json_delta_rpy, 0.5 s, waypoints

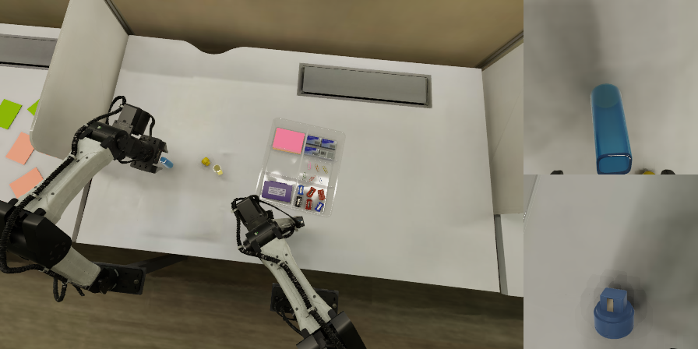R 213 -163 53, 13 -4 -99, -93 -34 -11, 52. L 387 195 78, 6 -16 -98, 98 -18 9, 52. Camera 199 -153 883, 21 2 -98, 11 -99 0

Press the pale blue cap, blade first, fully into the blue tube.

{"right": {"position": {"x": 5.9, "y": 4.3, "z": -36.3}, "rotation": {"roll": -4.9, "pitch": 6.1, "yaw": -0.5}, "grip": 0.54}, "left": {"position": {"x": 4.4, "y": -1.3, "z": -44.7}, "rotation": {"roll": 1.2, "pitch": 5.5, "yaw": 0.1}, "grip": 0.54}}
